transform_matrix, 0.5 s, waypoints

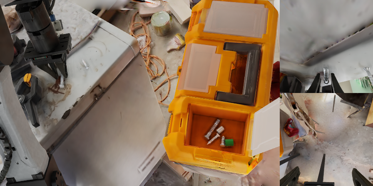R 276 -355 314, 47 -1 -88, -1 -100 0, 93. L 268 462 15, -28 -16 -95, 48 -88 0, 20. Camera 5 13 713, 35 31 -88, 40 -90 -16
right matrix: 0.881 -0.010 0.473 0.276 -0.007 -1.000 -0.009 -0.355 0.473 0.005 -0.881 0.314; gripper: 0.093
left matrix: 0.830 0.484 -0.278 0.268 0.458 -0.875 -0.155 0.462 -0.319 0.001 -0.948 0.015; gripper: 0.020

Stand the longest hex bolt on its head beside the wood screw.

right matrix: 0.881 -0.010 0.474 0.276 -0.007 -1.000 -0.009 -0.355 0.474 0.004 -0.881 0.314
left matrix: 0.831 0.484 -0.274 0.270 0.460 -0.875 -0.152 0.463 -0.313 0.000 -0.950 0.012; gripper: 0.015
